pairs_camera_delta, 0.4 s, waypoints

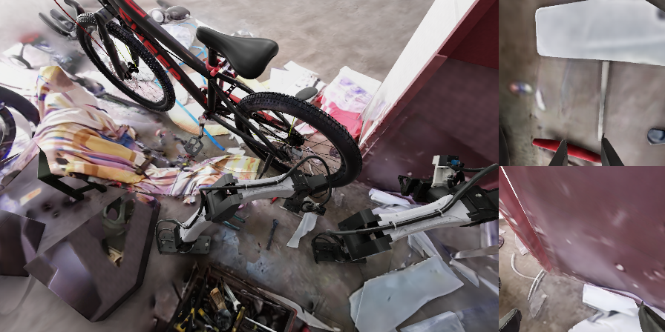R 536 42 680, 8 -43 90, 100 7 -6, 92. L 188 157 884, 14 41 90, -46 83 -31, 25. Camera 916, 0 -51 -86

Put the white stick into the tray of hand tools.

R: position x=+0 y=+0 z=+0 grip=+1 | L: position x=-1 y=+20 z=+7 rotation rx=-2.4 ry=-0.1 rz=+1.4 grip=-1
